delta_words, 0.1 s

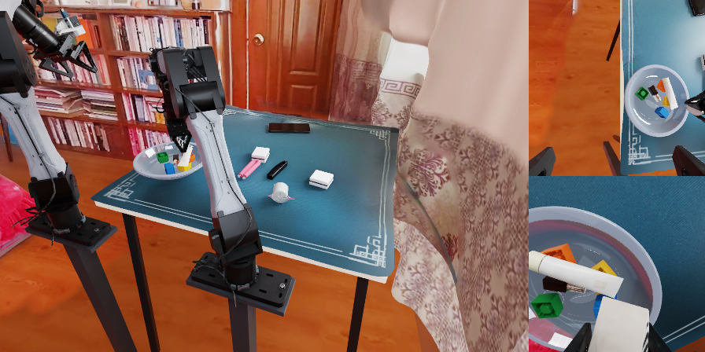R -244 411 815, -3 100 5, 38 5 -92, 43. L -509 212 874, 35 82 45, 92 -21 -33, 95. Camera 515, 0 54 84, 100 0 0

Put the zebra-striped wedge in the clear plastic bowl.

R left 41 up 4 away 7 ccw 2 close 7 L right 0
